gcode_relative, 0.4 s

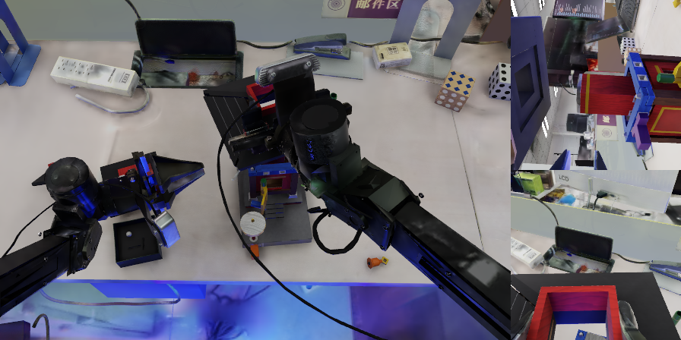R 415 -19 324, 88 35 -31, 36 -93 -3, 51. L 363 98 206, 34 -94 -3, -5 1 -100, 18. Camera 0 -2 862, 48 1 -88, -1 -100 -1

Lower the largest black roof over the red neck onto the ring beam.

T1 G91 G1 X11.8 Y-2.4 Z-28.9 A-1.0 B-1.8 C-10.7 S39.2
T2 G91 G1 X-0.5 Y-0.5 Z0.5 A0.2 B0.1 C-0.2 S17.3
